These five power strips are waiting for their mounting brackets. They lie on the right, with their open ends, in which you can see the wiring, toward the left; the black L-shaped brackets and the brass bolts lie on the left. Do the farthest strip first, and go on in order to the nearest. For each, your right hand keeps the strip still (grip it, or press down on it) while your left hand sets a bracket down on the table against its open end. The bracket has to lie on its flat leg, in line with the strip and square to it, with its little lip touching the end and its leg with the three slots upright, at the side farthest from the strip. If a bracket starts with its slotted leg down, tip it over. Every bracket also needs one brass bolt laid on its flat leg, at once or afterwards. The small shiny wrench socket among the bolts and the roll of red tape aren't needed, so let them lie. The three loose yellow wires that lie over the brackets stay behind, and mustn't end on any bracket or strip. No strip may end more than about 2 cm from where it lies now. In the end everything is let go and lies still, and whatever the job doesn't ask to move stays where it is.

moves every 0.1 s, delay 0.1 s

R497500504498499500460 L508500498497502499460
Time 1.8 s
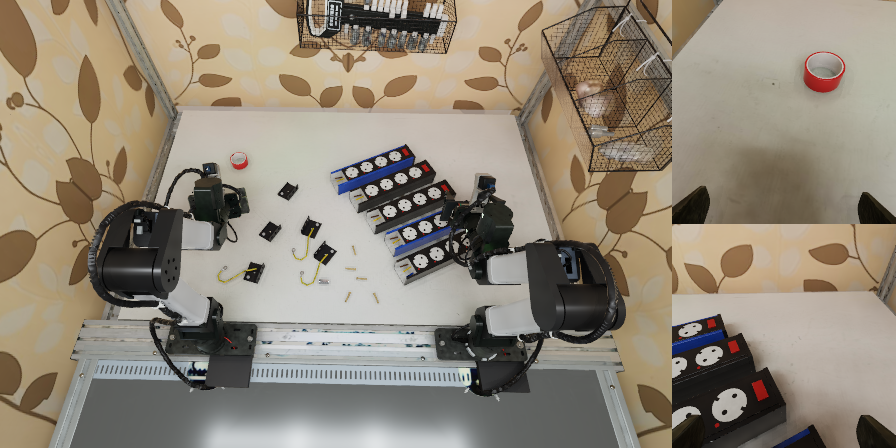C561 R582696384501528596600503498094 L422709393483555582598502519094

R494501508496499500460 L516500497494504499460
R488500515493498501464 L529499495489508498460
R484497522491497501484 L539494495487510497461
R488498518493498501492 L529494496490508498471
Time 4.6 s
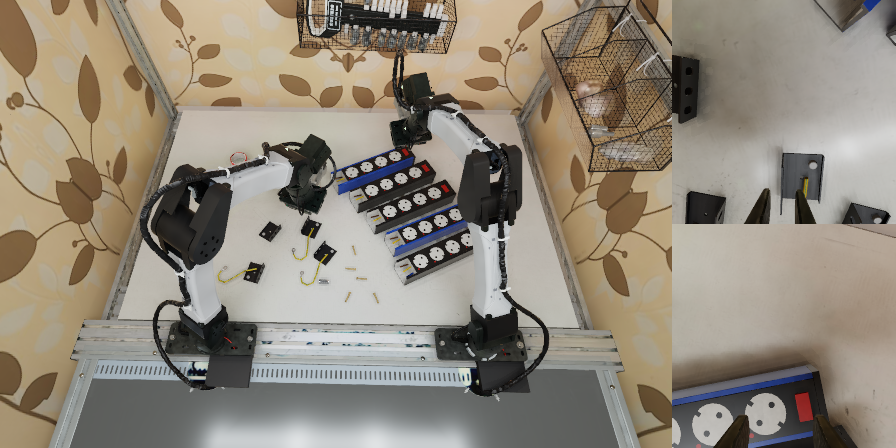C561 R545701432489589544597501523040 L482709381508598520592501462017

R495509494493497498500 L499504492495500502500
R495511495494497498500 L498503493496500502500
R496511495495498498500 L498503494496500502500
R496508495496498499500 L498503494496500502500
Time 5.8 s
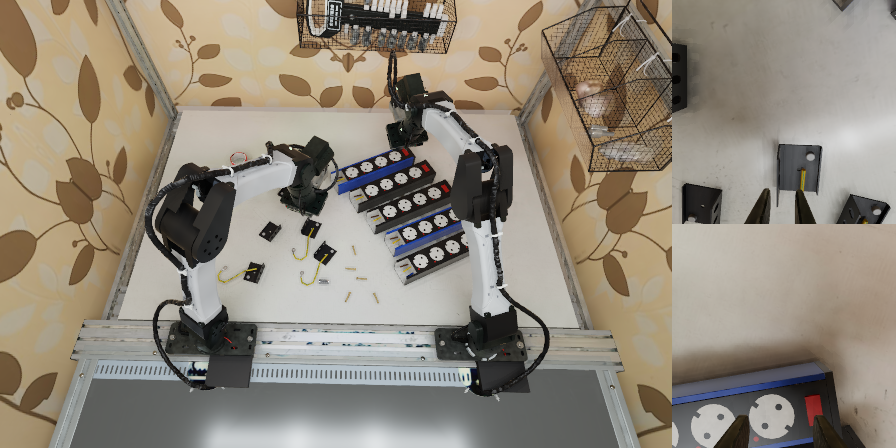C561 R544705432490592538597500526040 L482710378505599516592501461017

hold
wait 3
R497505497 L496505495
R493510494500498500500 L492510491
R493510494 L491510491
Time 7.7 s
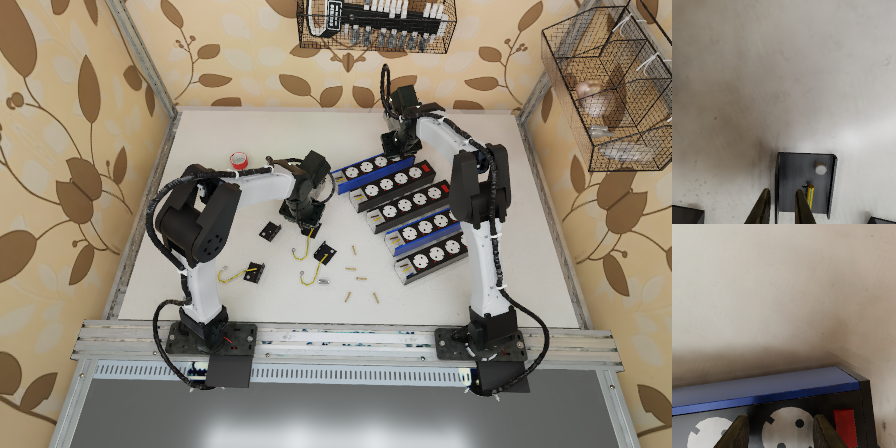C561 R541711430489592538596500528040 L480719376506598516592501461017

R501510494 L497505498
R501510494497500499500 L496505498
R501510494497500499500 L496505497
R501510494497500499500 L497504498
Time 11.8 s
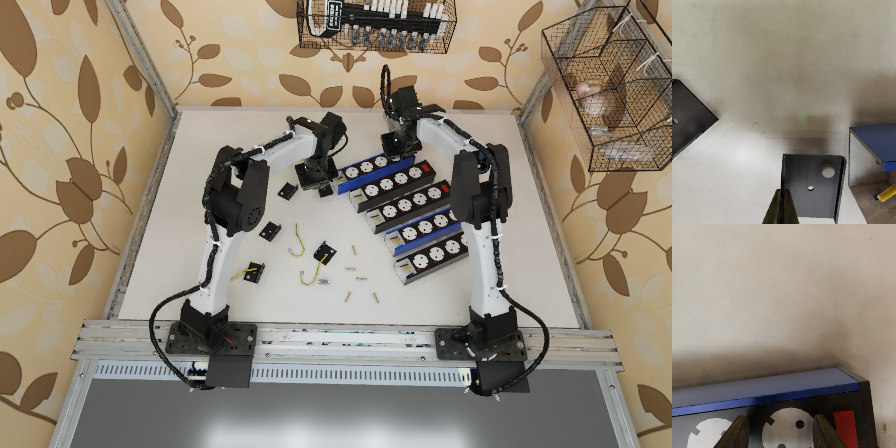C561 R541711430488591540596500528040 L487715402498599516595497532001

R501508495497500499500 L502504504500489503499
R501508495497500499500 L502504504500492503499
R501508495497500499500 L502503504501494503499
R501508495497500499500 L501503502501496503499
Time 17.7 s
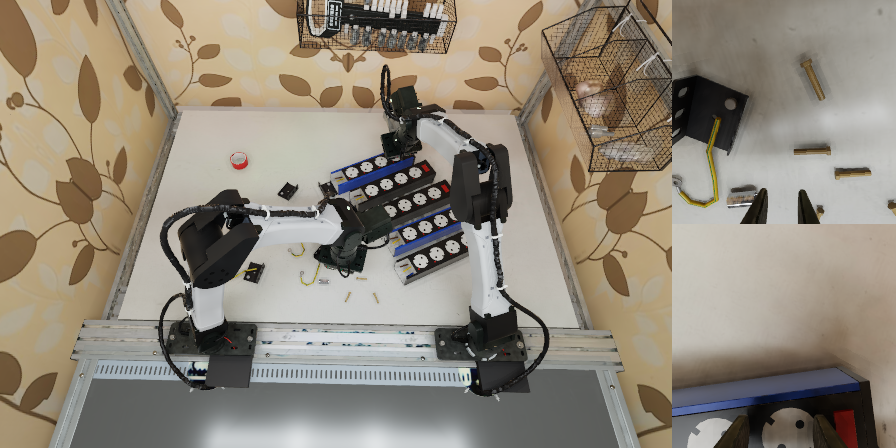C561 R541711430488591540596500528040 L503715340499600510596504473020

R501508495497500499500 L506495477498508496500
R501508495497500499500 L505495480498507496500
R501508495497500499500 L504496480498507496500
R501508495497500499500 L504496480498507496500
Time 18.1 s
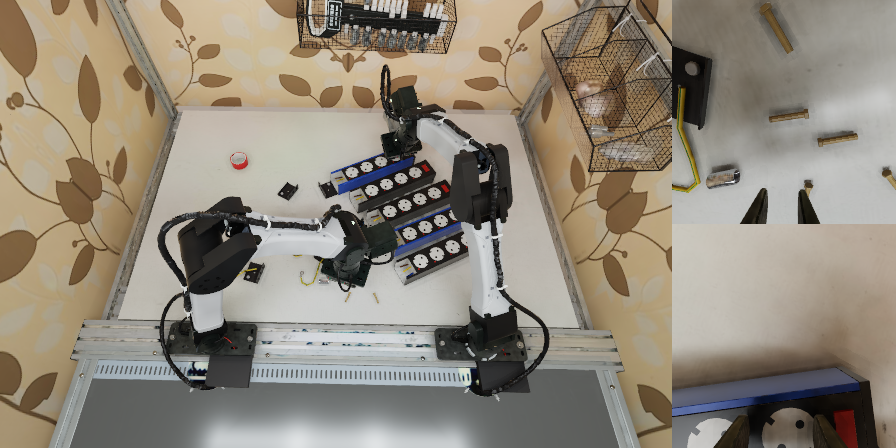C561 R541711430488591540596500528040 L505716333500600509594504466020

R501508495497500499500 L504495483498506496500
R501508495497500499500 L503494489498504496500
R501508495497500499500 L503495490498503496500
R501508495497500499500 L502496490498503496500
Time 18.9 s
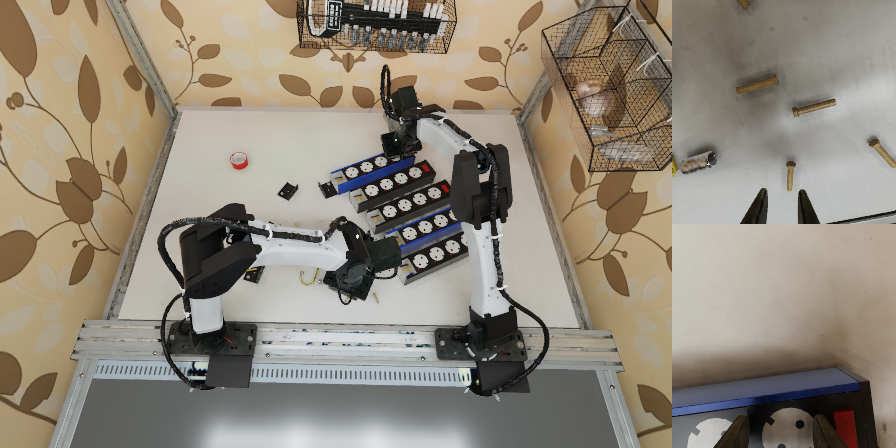C561 R541711430488591540596500528040 L507716326500600509591503459020

R501508495497500499500 L500497495498501497500
R501508495497500499500 L500497496498501497500
R501508495497500499500 L499497496498501497500
R501508495497500499500 L500496496498501497500
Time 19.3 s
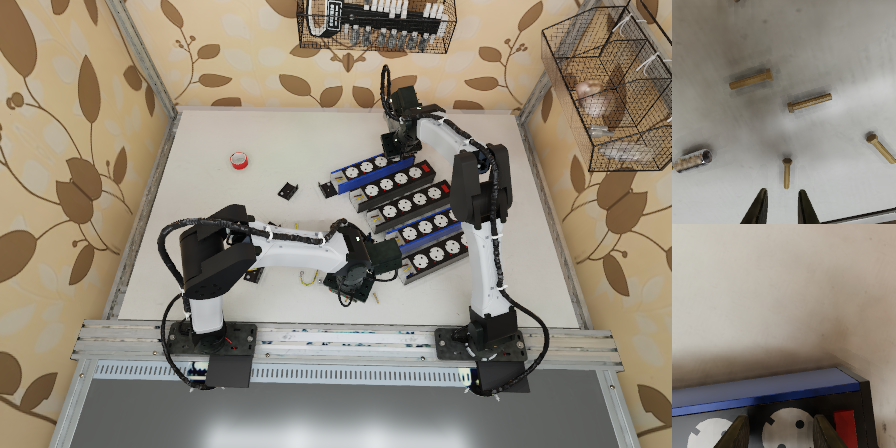C561 R541711430488591540596500528040 L507717325501600508591503458020

R501508495497500499500 L501495498499501497500
R501508495497500499500 L502497499
R501508495497500499500
R501508495497500499500
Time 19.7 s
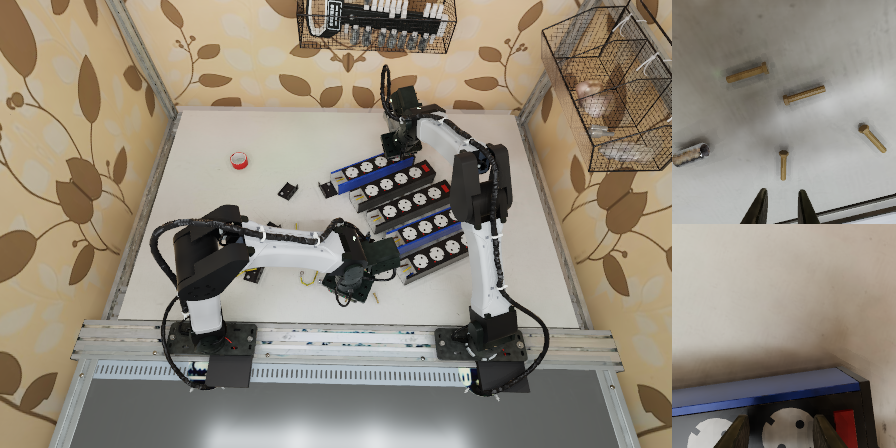C561 R541711430488591540596500528040 L507715325504600507591500458020

R501508495497500499500
R501508495497500499500
R501508495497500499500
R501508495497500499500
R501508495497500499500 L499506500500500500494
R501508495497500499500 L499511500500500500494
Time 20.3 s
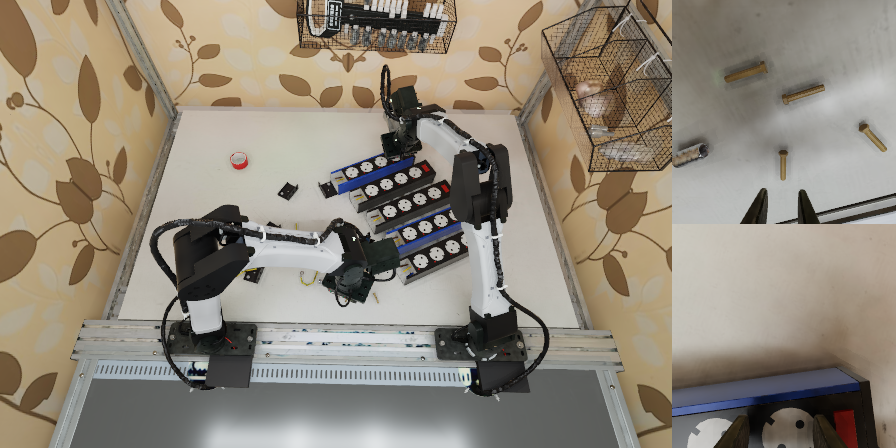C561 R541711430488591540596500528040 L507716325504600507590500457019

R501508495497500499500 L499513500
R501508495497500499500 L501513500
R501508495497500499500 L502513500
R501508495497500499500 L501514500
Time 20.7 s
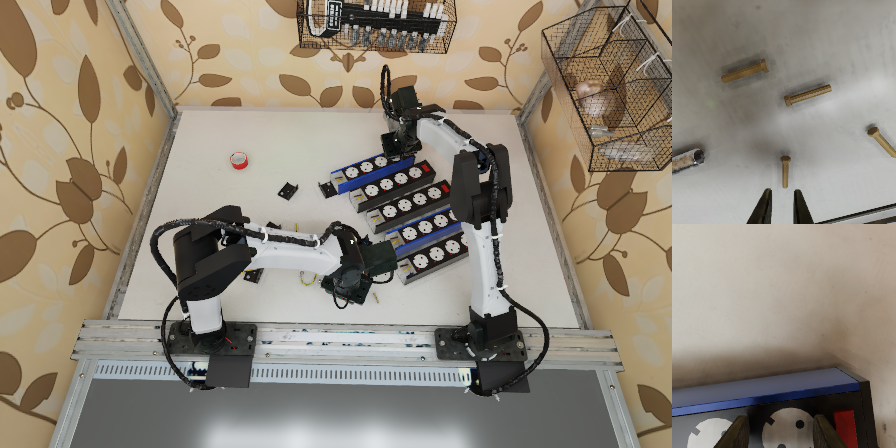C561 R541711430488591540596500528040 L506718324505600507590499457015

R501508495497500499500 L501515500
R501508495497500499500 L500517500
R501508495497500499500 L500515500
R501508495497500499500 L499512500
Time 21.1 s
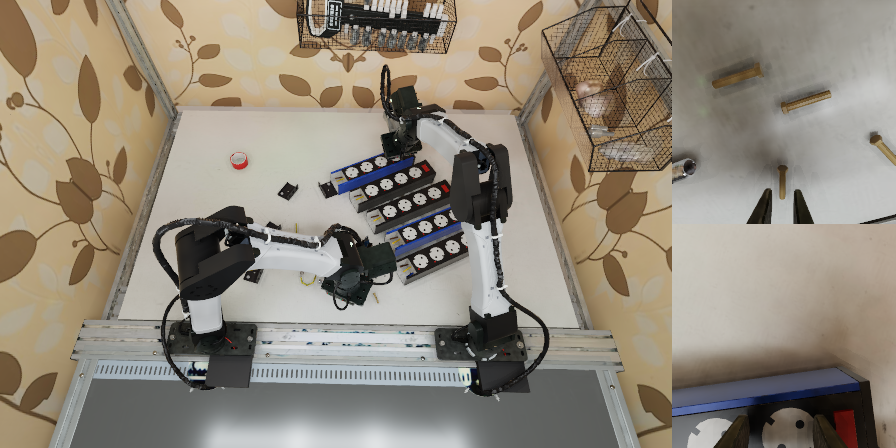C561 R541711430488591540596500528040 L507720324506600508590498457015

R501508495497500499500 L500508500
R501508495497500499500 L499508499
R501508495497500499500 L498508499
R501508495497500499500 L498508499
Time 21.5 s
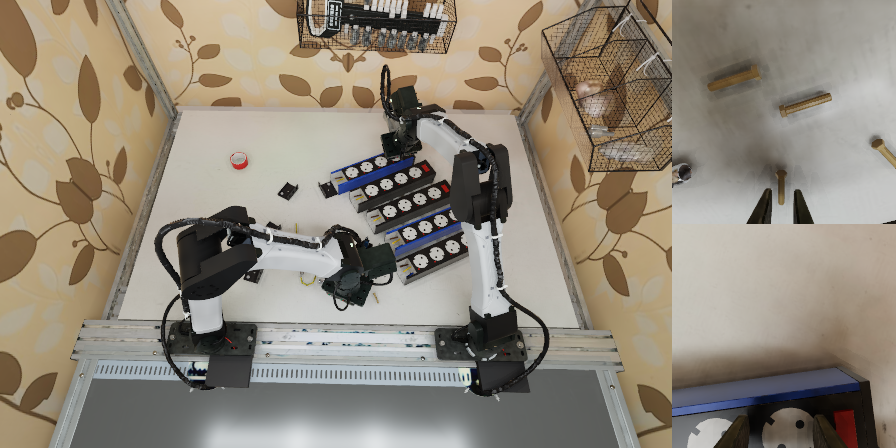C561 R541711430488591540596500528040 L507721325506600508590498457015

R501508495497500499500 L498507500
R501508495497500499500 L499504500
R501508495497500499500
R501508495497500499500
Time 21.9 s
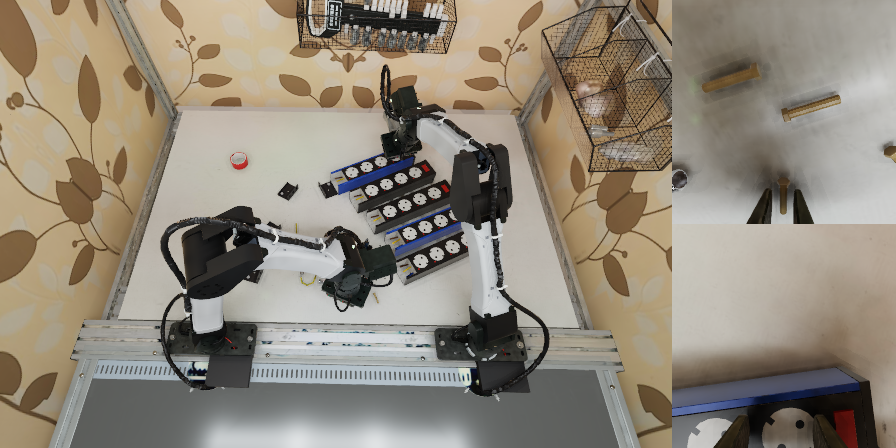C561 R541711430488591540596500528040 L506723324504600507590500457015

R501508495497500499500
R501508495497500499500
R501508495497500499500
R501508495497500499500 L500500500500500500485
R501508495497500499500 L500499500500500500485
R501508495497500499500
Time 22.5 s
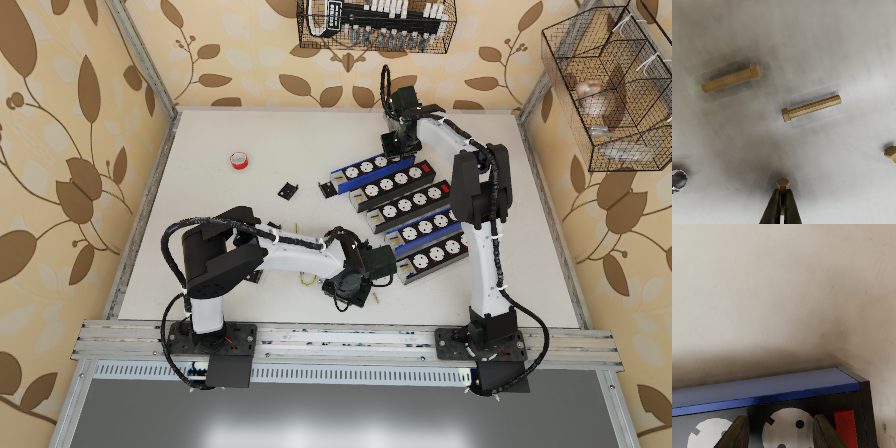C561 R541711430488591540596500528040 L506723324504600507590500457003

R501508495497500499500
R501508495497500499500
R501508495497500499500 L500489500
R501508495497500499500 L500479500
R501508495497500499500 L499465509500497499497
R501508495497500499500 L498454519500494498497
R501508495497500499500 L494459531500490497497
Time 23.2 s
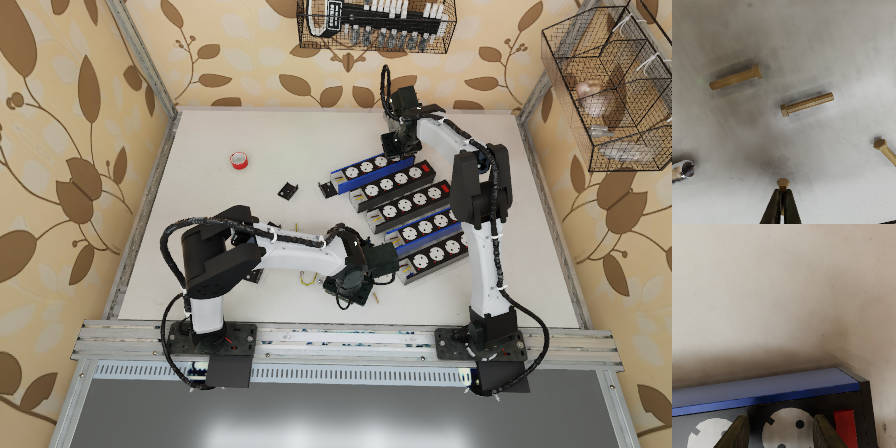C561 R541711430488591540596500528040 L507719325503600507591500458003

R501508495497500499500 L490470540500488496497
R501508495497500499500 L486483541499487497497
R501508495497500499500 L488489541499487497497
R501508495497500499500 L493490542500487496497
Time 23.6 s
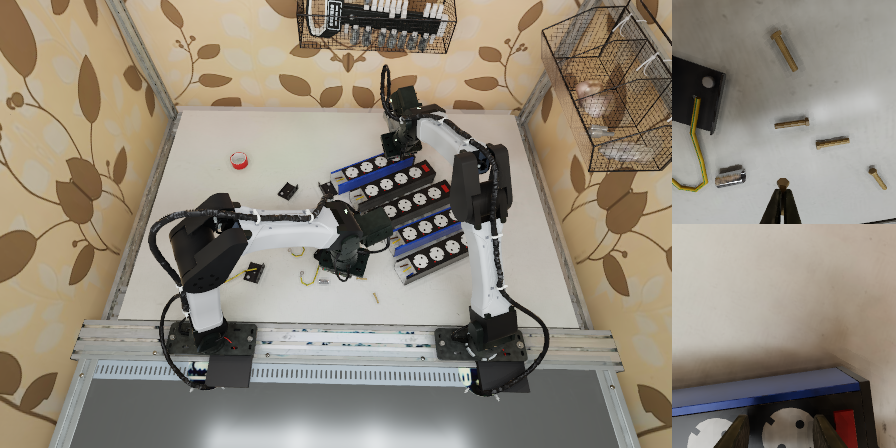C561 R541711430488591540596500528040 L504712338505600507596497471003

R501508495497500499500 L496492543500487496497
R501508495497500499500 L494497543500487497497
R501508495497500499500 L494499543499487497497
R501508495497500499500 L493498543500487497497
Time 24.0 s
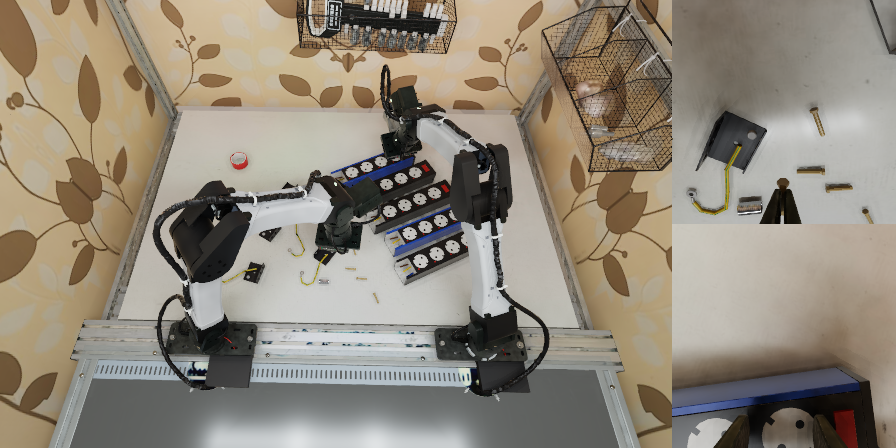C561 R541711430488591540596500528040 L502710353507599508599494487003

R501508495497500499500 L495497544500487496497
R501508495497500499500 L494497544500486496497
R501508495497500499500 L494497544500486496497
R501508495497500499500 L494497544500485497497
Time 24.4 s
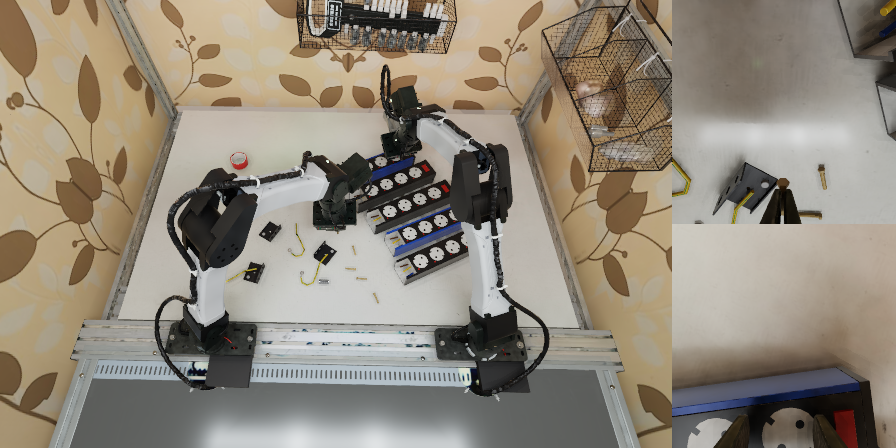C561 R541711430488591540596500528040 L500710367509599509600491500003

R501508495497500499500 L494497543500485497497
R501508495497500499500 L494497543500484497497
R501508495497500499500 L492497542500484496497
R501508495497500499500 L491498543500484496497
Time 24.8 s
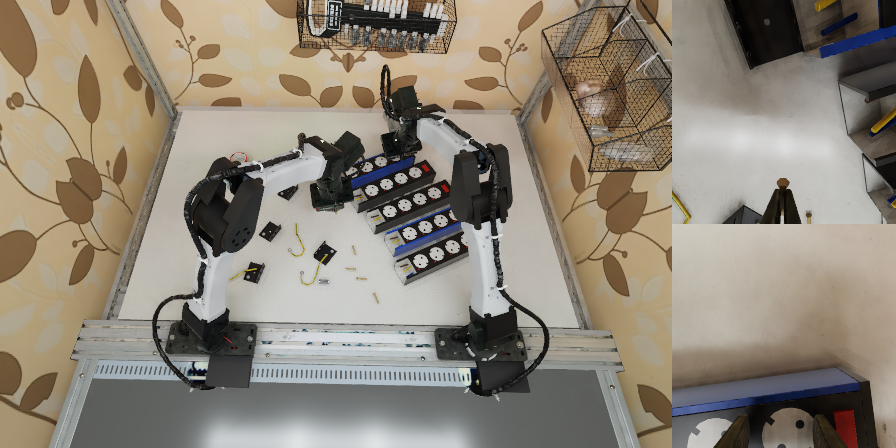C561 R541711430488591540596500528040 L499710382510599512598488515003

R501508495497500499500 L491498543500484497497
R501508495497500499500 L492502543501484497497
R501508495497500499500 L493505539500484497497
R501508495497500499500 L493506533500486497497
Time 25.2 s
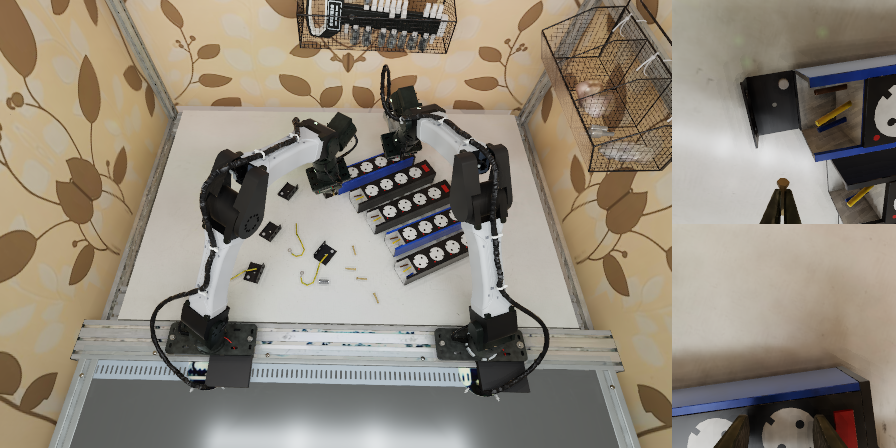C561 R541711430488591540596500528040 L497710397511598515594485529003

R501508495497500499500 L495504522500490498497
R501508495497500499500 L497507512500493499497
R501508495497500499500 L499510506500495499497
R501508495497500499500 L499513506500496499497
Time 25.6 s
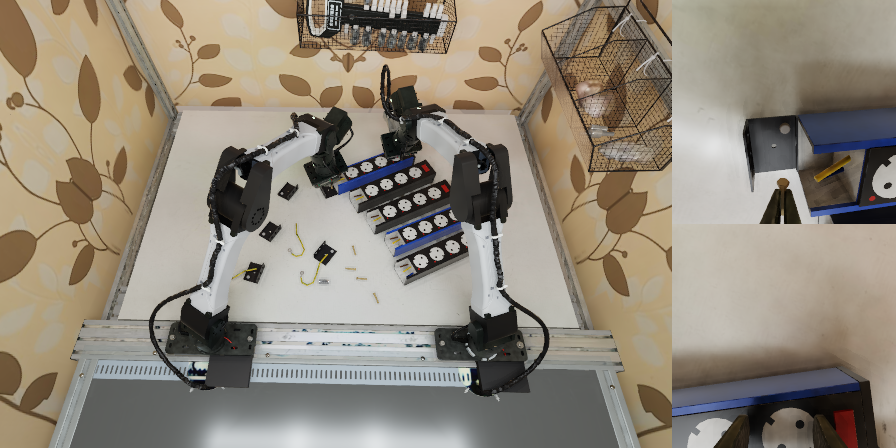C561 R541711430488591540596500528040 L496713403511598515591484537003

R501508495497500499500 L500514507501496498497
R501508495497500499500 L499513507501497499497
R501508495497500499500 L499512506501497499497
R501508495497500499500 L498512505501497499497
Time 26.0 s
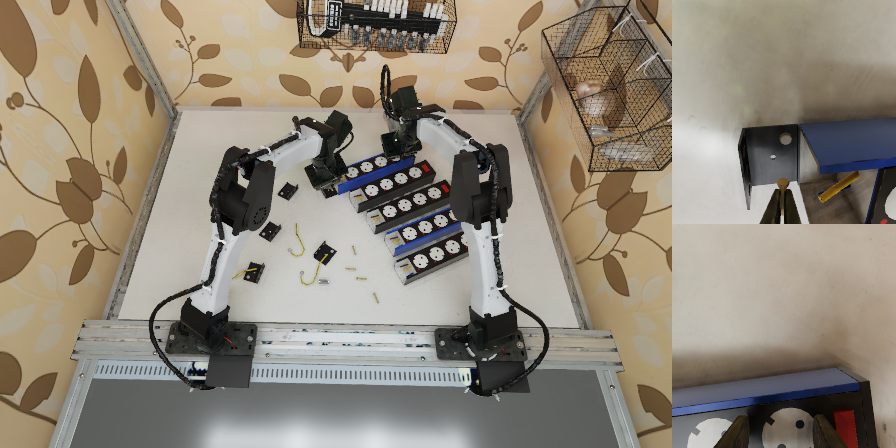C561 R541711430488591540596500528040 L496717404511598515591484538003

R501508495497500499500 L498512504501497499497
R501508495497500499500 L498512504501497499497
R501508495497500499500 L498509505501497499497
R501508495497500499500 L498507505501497499497
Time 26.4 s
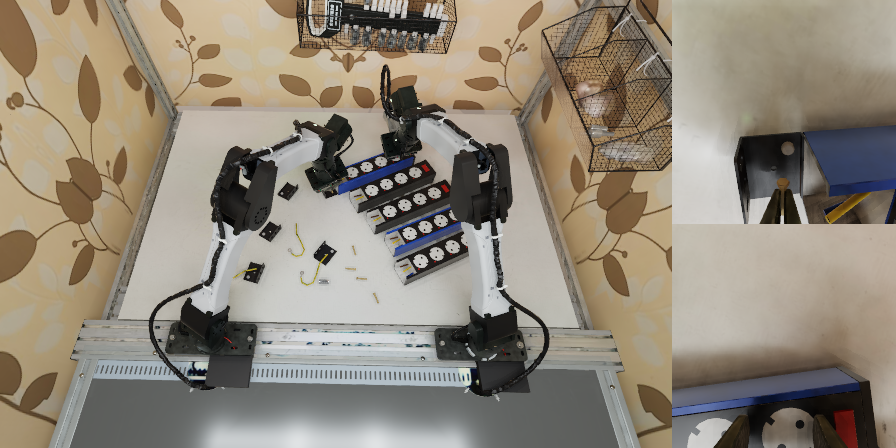C561 R541711430488591540596500528040 L496720404511598515591484538003

R501508495497500499500 L498505504
R501508495497500499500 L498504504
R501508495497500499500 L497504503
R501508495497500499500 L497504503
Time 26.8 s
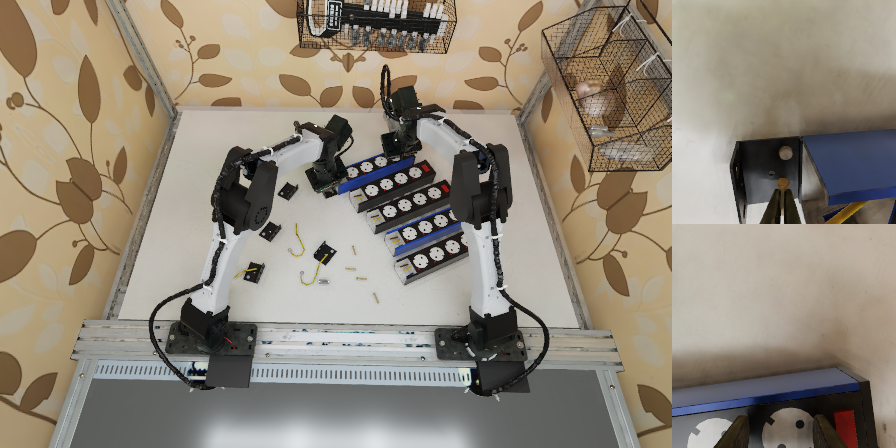C561 R541711430488591540596500528040 L496720404511598516591484539003

R501508495497500499500 L497503503
R501508495497500499500 L499502502
R501508495497500499500
R501508495497500499500
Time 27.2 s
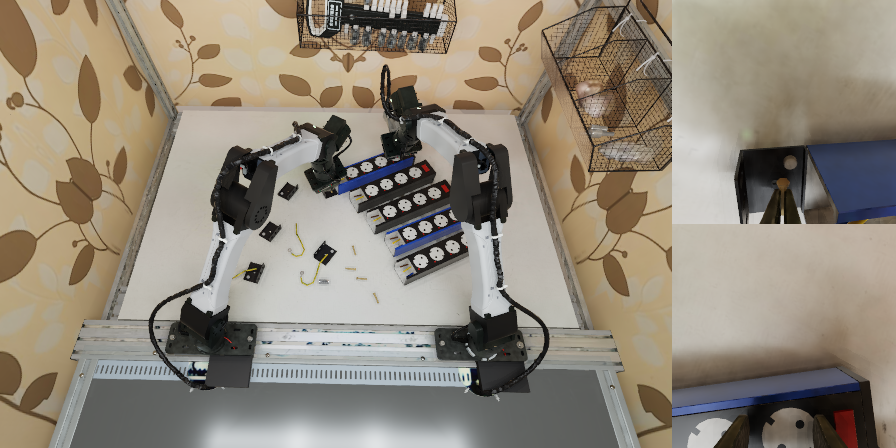C561 R541711430488591540596500528040 L495721405511598516590483541003

R501508495497500499500
R501508495497500499500
R501508495497500499500
R501508495497500499500
R501508495497500499500 L500500499500501500514
R501508495497500499500 L500500500500501500507
R501508495497500499500
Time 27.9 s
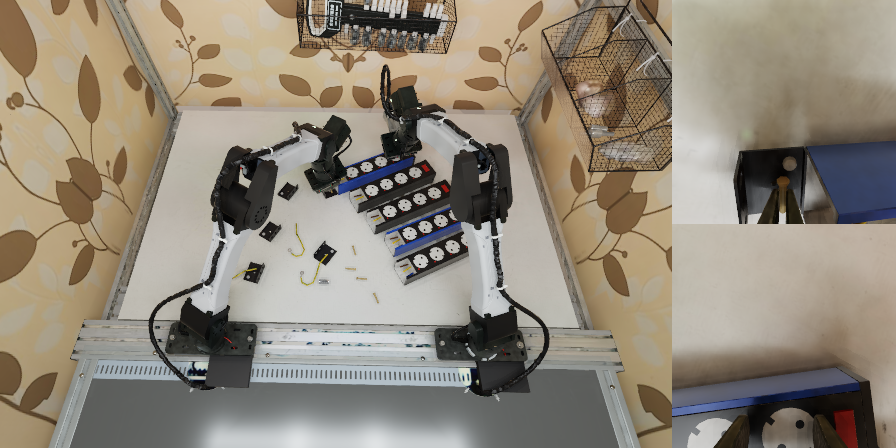C561 R541711430488591540596500528040 L495721405511598516590483541009

R501508495497500499500
R501508495497500499500
R501508495497500499500
R501508495497500499500
R501508495497500499500 L501490500
R501508495497500499500 L501481500
R501504495497500499500 L501468500
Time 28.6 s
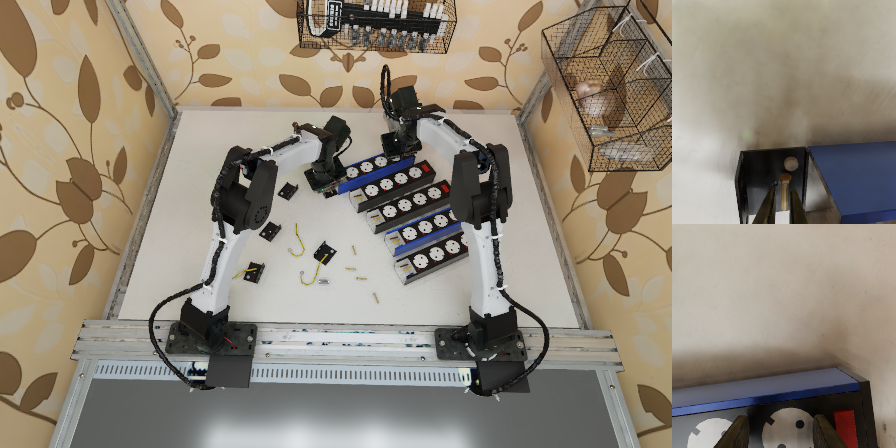C561 R541711430488591540596500528040 L495721405511598516590483541010

R501499495497500499500 L501458501
R501491495497500499500 L495465499500497501500
R501483496 L488475495499494502500
R501472497 L478484492499488504500
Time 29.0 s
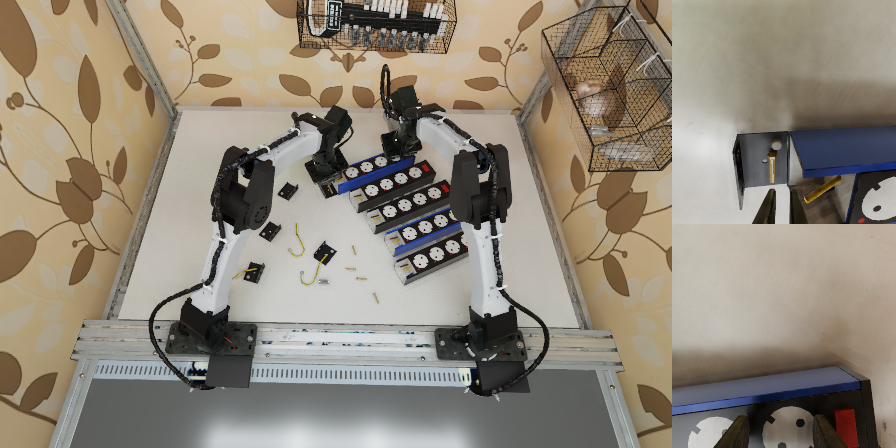C561 R541711429489592538596500528040 L496714406511598516590483541010

R501461499 L471485493500483505500
R508453496502501500500 L463482495500479506500
R515446492503502501500 L461478497502476506500
R523451485504503501500 L460477497502475507500
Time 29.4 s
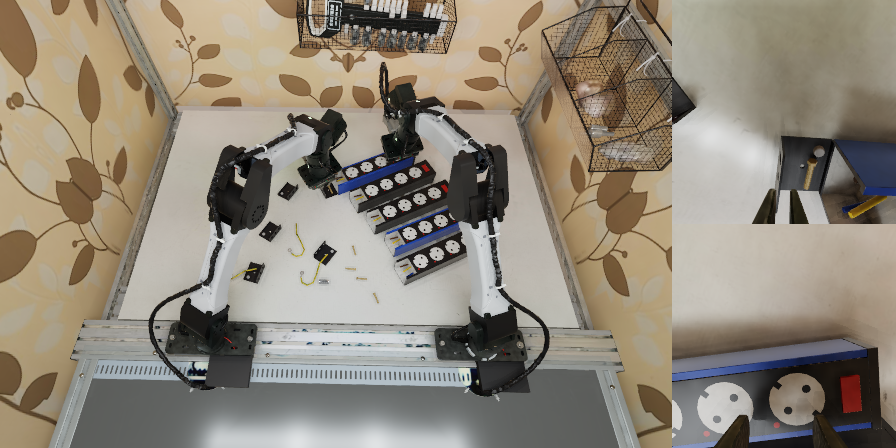C561 R542711424492596527596500529040 L489716404504599513584490553010

R527449483506503502500 L461478495501475507500
R524448491509503503500 L471480496501481506500
R522454501511503503500 L473481495501483505500
R518463505511503503500 L475482494501484505500
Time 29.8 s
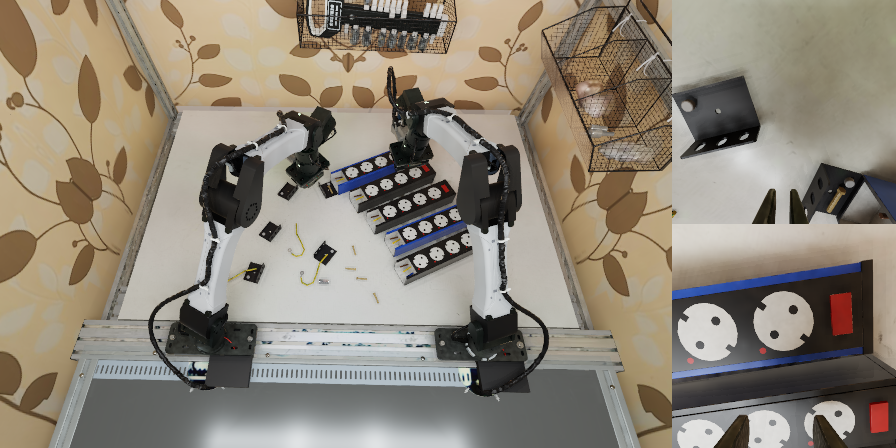C561 R547708414494598519596500527040 L480715404496599512572495569010

R516471503510502503500 L475481494501485505500
R511472509512501503500 L477481495501487505500
R507470516515501504500 L480481495501489504500
R504467521517501504500 L482481495501490503500
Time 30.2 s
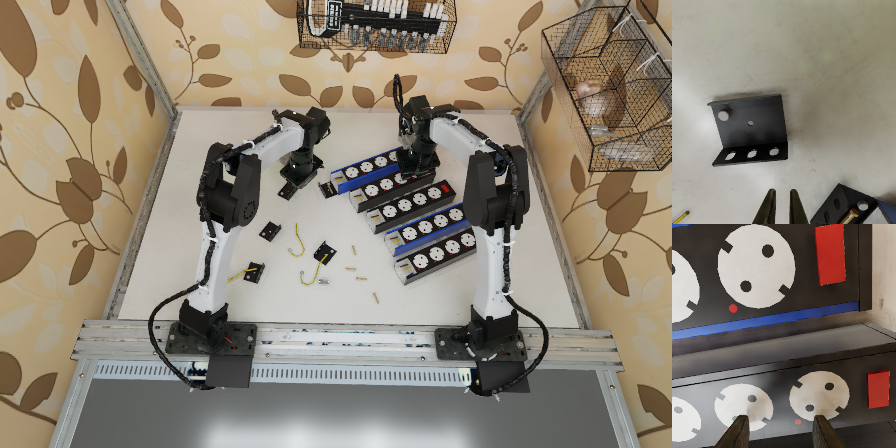C561 R552711408496599513597500525040 L475715403491599510564498577010

R503468523516501504500 L484481495502491503500
R504469523515501504500 L486481496502493503500
R504471522515501504500 L487481495502493503500
R504474522515501504500 L487481496502494503500
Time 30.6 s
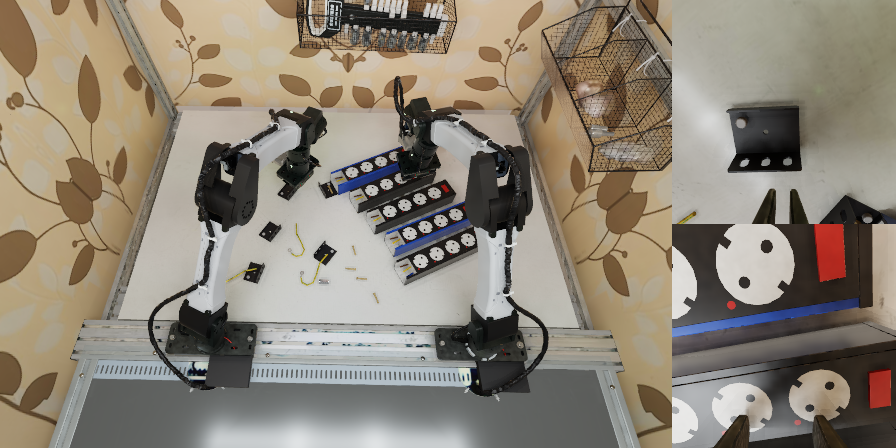C561 R552712408496599515597500525040 L472715403489599508559500581010

R503477523514501504500 L486481495501493503500
R503477523513501503500 L487481496502494503500
R504477522513501503500 L489481496502495502500
R504477522513501503500 L492481497502497502500
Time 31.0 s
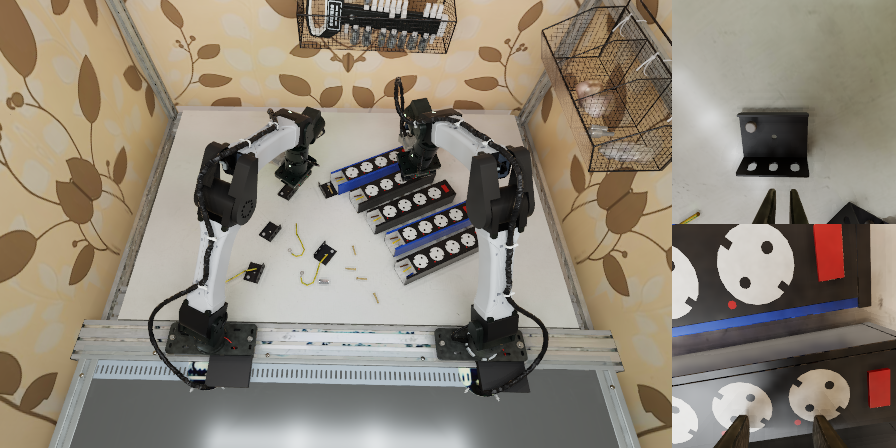C561 R552712408495598517597500525040 L471715403488599507556501583010

R504477522513501503500 L492481497502497502500
R503477523513501503500 L492481497502498502500
R504477522512501503500 L493481497502498502500
R503477520511501503500 L494483498502498501500
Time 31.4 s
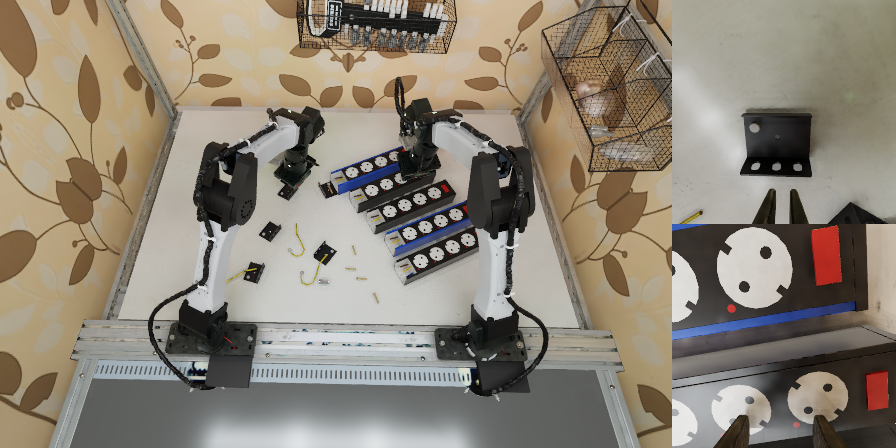C561 R552712409495598519597500525040 L470714402487599507555501583010

R502478516509500503500 L495489498
R498480510507500502500 L497496499
R496483506505499502500 L499502499
R497489503503500501500 L500503499
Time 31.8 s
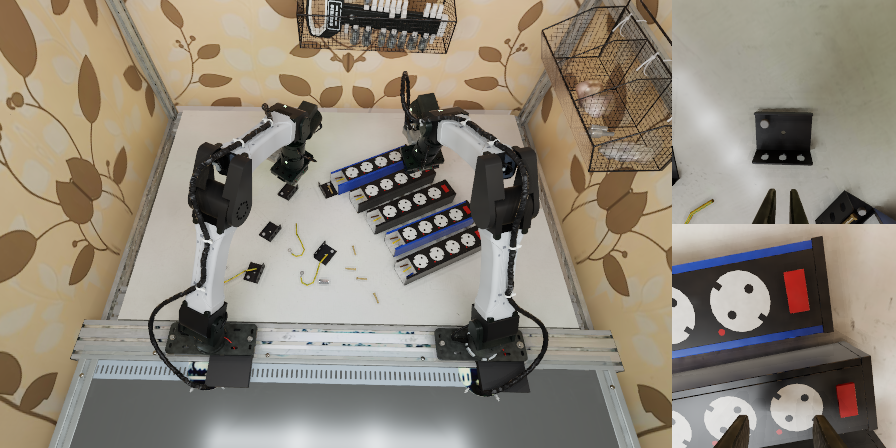C561 R553708412493596526597500524040 L469709402486599509554500584010

R497496502 L501503500
R498499501 L501503500
L501503500
L501503500
L501503500
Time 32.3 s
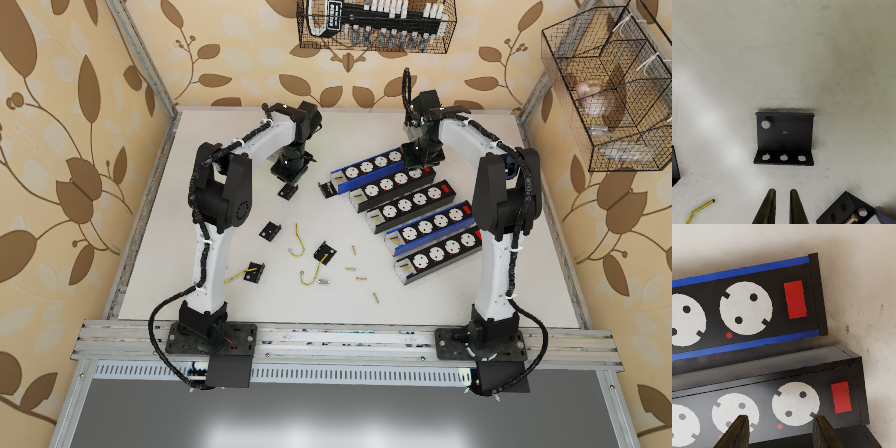C561 R553706413493596528597500524040 L468709402486599509554500584010

L501503500
R500502499 L501503500
R500502499 L501503500
R500502499 L501503500
R500502499 L501503500
R501503499 L501503500
R501503498 L501502500
R500506499 L501502500500500500540
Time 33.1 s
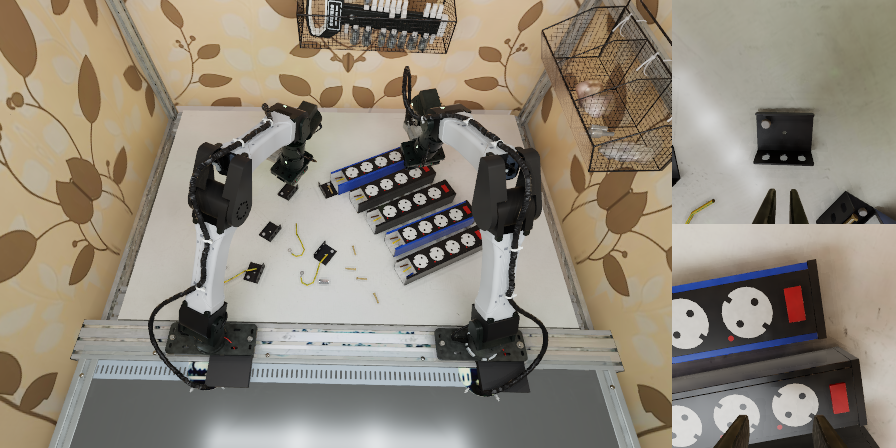C561 R553705414493596528597500524040 L468709402486599509554500584010

R500510499 L501502500500500500540
R500514499 L500510500500500500535
R500519499 L500517500500500500515
R500519498 L500516500500500500507
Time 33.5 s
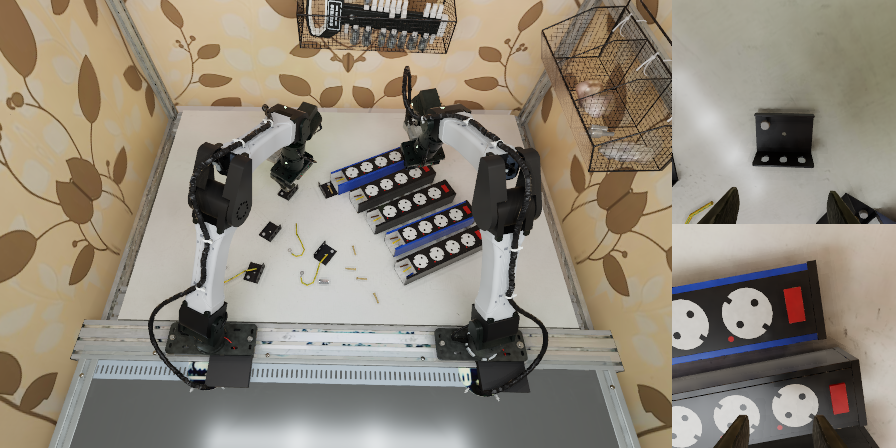C561 R553706414492595529597500524040 L468711402486599509554500584060

R500520498 L501515502
R500519498 L501515503
R500519498 L501516502
R501520497 L501516502
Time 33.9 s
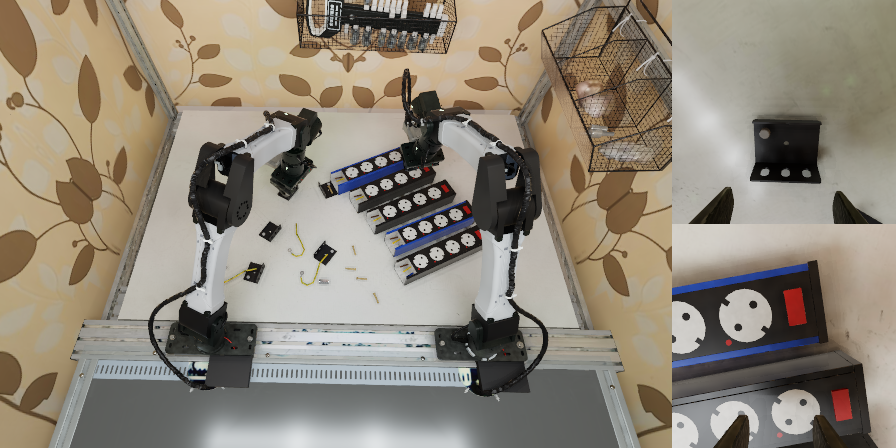C561 R553707414492595529597500524040 L468715402486599509554500584063

R500519497 L501512502
R500519498 L501511502
R501520497 L500511501
R501521496 L500512501
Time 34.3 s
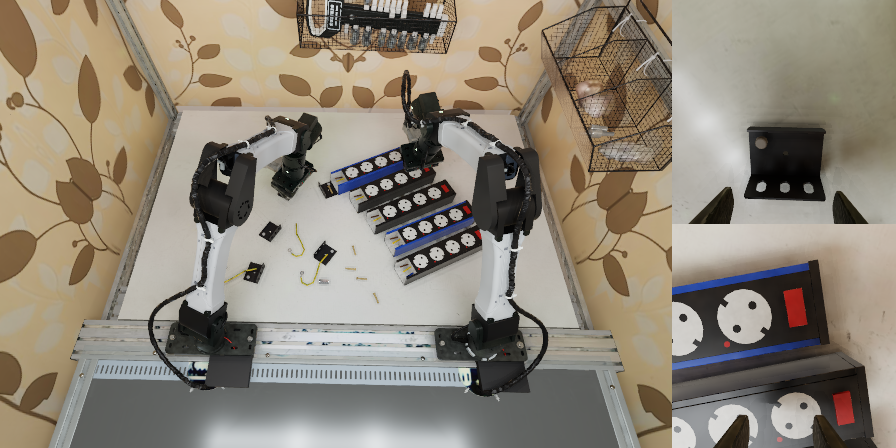C561 R553708414492595530597500524040 L468718402486599509554499584063

R501521496497500499500 L500511501
R501519496 L500508501
R500518497 L500505501
R501518496 L500503501
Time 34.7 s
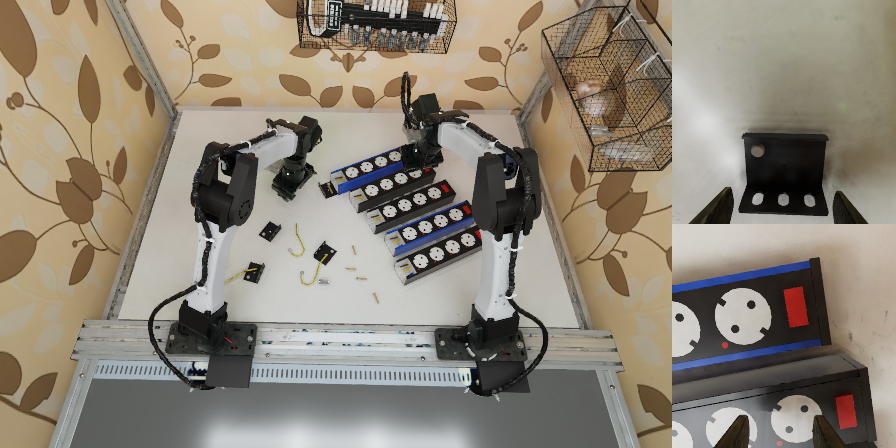C561 R553709414492595530597500524040 L468720402486599510554499584063

R501518496 L500503500
R501515496 L499503500
R500509498 L499503500
R500506499
